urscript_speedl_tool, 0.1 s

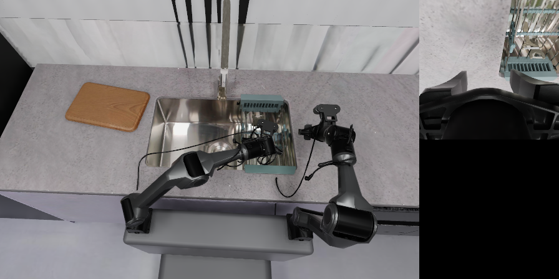R 387 816 484, 1 82 58, -100 -1 3, 58. L 206 939 485, 11 89 44, -94 -5 34, 25. Camera 1177, -1 87 48, 100 1 0

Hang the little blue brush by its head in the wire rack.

speedl(in_tool([0.000, 0.000, 0.000, 0.00, 0.00, 0.00]), a=5) # right
rq_move(78) # right
speedl(in_tool([0.018, 0.006, 0.062, 0.18, 0.18, 0.45]), a=5) # left
rq_move(255) # left
